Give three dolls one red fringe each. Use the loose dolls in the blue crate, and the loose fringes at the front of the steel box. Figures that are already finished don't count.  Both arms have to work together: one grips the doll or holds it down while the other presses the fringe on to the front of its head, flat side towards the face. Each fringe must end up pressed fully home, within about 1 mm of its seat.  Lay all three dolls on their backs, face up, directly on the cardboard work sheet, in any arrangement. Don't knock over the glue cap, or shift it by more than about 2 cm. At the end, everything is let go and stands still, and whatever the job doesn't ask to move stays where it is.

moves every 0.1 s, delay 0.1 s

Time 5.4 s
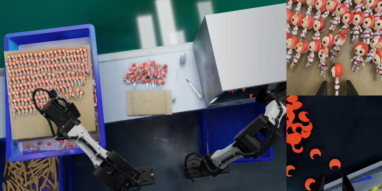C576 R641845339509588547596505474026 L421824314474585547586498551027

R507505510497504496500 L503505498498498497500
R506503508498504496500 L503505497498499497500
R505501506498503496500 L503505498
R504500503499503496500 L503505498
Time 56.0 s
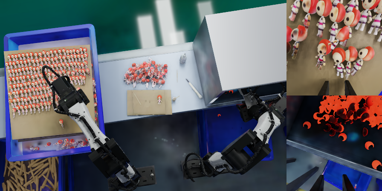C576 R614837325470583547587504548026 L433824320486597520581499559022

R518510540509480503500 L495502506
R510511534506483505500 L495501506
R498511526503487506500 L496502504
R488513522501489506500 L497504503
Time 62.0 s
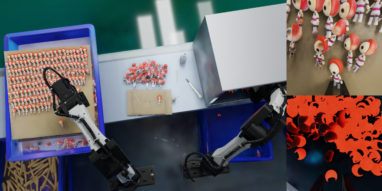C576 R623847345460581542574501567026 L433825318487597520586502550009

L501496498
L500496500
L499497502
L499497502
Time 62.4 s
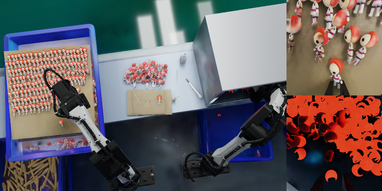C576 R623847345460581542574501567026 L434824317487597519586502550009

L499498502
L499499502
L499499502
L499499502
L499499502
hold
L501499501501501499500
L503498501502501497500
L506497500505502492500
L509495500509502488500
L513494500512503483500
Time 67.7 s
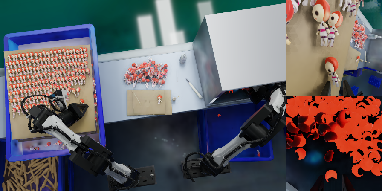C576 R623847345460581542574501568026 L445822316554566552560426532018

L499499497
L499497496
L498495493
L496492490
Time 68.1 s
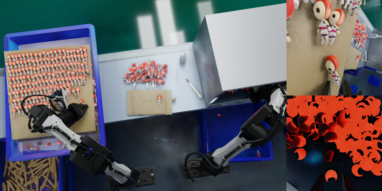C576 R623847345460581542574501568026 L445822316554567551559427533018

L495490487
L493487484
L493488488502499507509
L495488494502498513509
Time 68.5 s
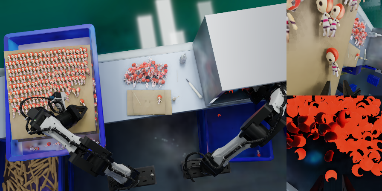C576 R623847345460581542574501568026 L444821313555567550558427535020

L498486500502496520505
L497483504503494525500
L496484509504494529500
L493488511504493530500
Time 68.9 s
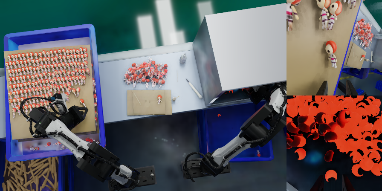C576 R623847345460581542574501568026 L445817312541576550569438538026

L489493511503492529500
L486493512503491530500
L483491513503490531500
L483490513504490532500
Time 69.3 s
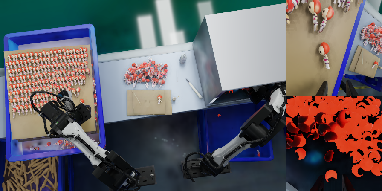C576 R623847345460581542574501568026 L447818313524584549578454542026

L482486513505490532500
L481484512505490532500
L481483512505489532500
L482483512505489533500
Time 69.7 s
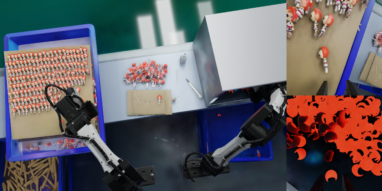C576 R623847345460581542574501568026 L447818315497589546585478547026

L482487510506490527500
L480489509507492521500
L479491508508493516500
L482492508509494514500
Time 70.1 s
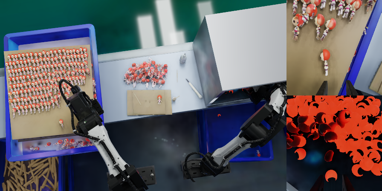C576 R623847345460581542574501568026 L446819316481588543586493551026

L486492510509496513500
L488489510509497512500
L488484510510497511500
L488483510510497510500
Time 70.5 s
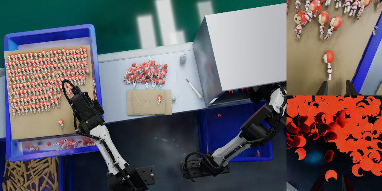C576 R623847345460581542574501568026 L446822316478588542585497552026

L489483509510498509500
L489483508510498508500
L490483508509499508500
L490483508509499508500
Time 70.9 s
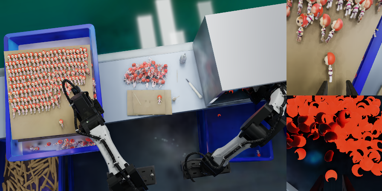C576 R623847345460581542574501568026 L445822316476587542585497553026

L491484508508499507500
L492488507507499506500
L493493506505499504500
L496497504503499502500
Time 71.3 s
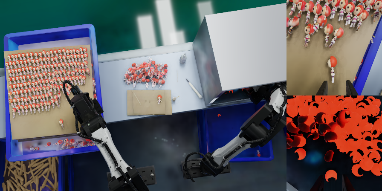C576 R623847345460581542574501568026 L444818317471583547584499554026

L497498503
L498499501
hold
hold
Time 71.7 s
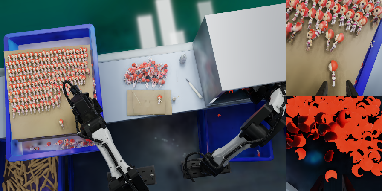C576 R623847345460581542574501568026 L443818318470582549584499554026

hold
L497504500499497497500
L494508501499493495500
L495511501498494494500
L496513501497495495500
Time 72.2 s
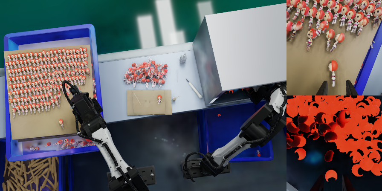C576 R623847345460581542574501568026 L443818318470582548583497556026

L497512500497497496500
L498511500497498497500
L498510500497499497500
L498512499496499497500
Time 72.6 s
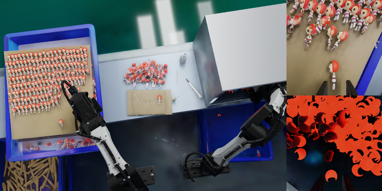C576 R623847345460581542574501568026 L443821318471584546581496559026

L498513499496499497500
L499513498496499497500
L499513498496500497500
L499511498496500498500
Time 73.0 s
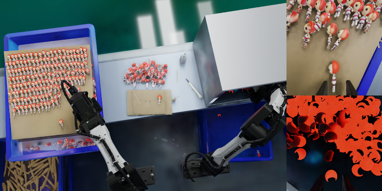C576 R623847345460581542574501568026 L443822318472585545581496559026

L499511498497500498500
L499510498497500498500
L499510498497500498500
L499509498497500498500
L499509498497500498500
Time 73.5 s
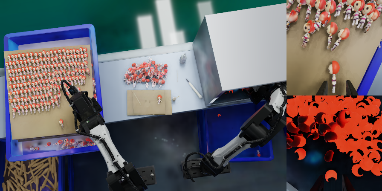C576 R623847345460581542574501568026 L442823318472585544581496559026

L499508498497500498500
L500505499
L501502499
L501502499
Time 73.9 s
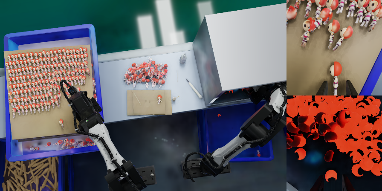C576 R623847345460581542574501568026 L442824318473586543580496560026

L501502499
L501502499
L501502499
L501502499
L501502498
L502502498
L502502498
L502502498
L502502498499500499474
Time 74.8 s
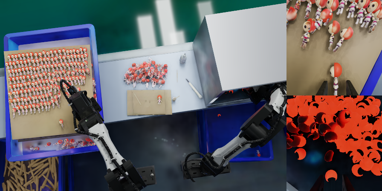C576 R623847345460581542574501568026 L442824318473586543580496560026

L501502498499500500474
L502502498499500500492
L503501499
L503501499
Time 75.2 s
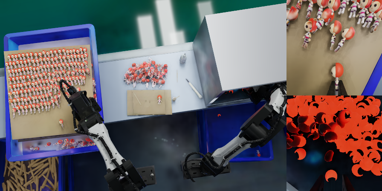C576 R623847345460581542574501568026 L441824318472586543580496560005

L503501499
R499503499500498500500 L502501498
R497506499499497500500 L502501498
R497508499499496500500 L501496498
R497510499499496500500 L500491499
R498510499499496500500 L499486500
R498511499499497501500 L499483500
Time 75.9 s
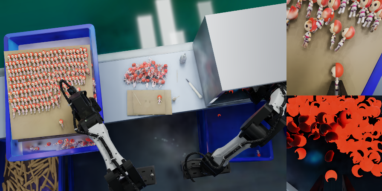C576 R623847345460581542572500569026 L442824318473587542580496560005

R498511499498498501500 L498482502
R498511499498498501500 L496479505503500502497
R498512499498498501500 L495476507504500502497
R498512498498498501500 L494474509506500503497
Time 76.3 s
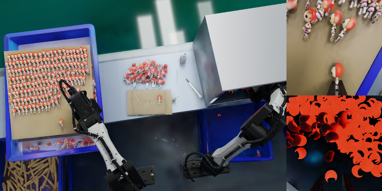C576 R623847345460581542572499570026 L443824315476589538580496560005

R498512499498498502500 L494475510506500503497
R498510499 L494479509506501504497
R499506500 L494480509506500504497
L494481510506500504497
